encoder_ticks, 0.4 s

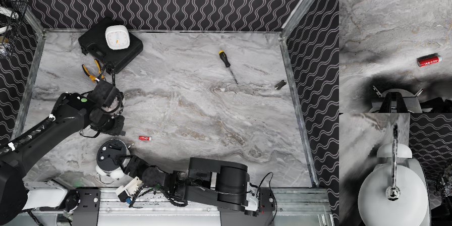R joints 79 119 33 67 16 -87, 130 129 51, 44 85 -30, 11 28 95, 53. L joints -28 87 57 -52 9 -13, 239 149 87, 6 -21 -98, -26 -95 19, 9. Camera 0 -28 852, 37 -1 -93, 0 -100 1
2943,3397,2426,2807,2230,1057,53,1732,3034,2695,1462,2153,1898,9

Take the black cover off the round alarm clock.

2943,3397,2426,2807,2230,1057,13,1688,3105,2659,1663,2034,1853,0
